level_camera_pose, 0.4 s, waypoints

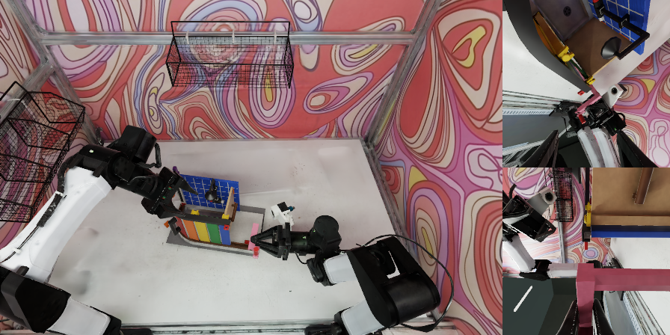R 9 705 329, -100 -1 4, -1 100 0, 11. L -163 602 384, 63 77 6, 52 -48 70, 54. Camera 872, 0 77 64, 100 0 0
R502676332400499504499600500011 L459651346563577506552452570054

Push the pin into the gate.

R500676332402499522500600501000 L462651344559580508572443541046
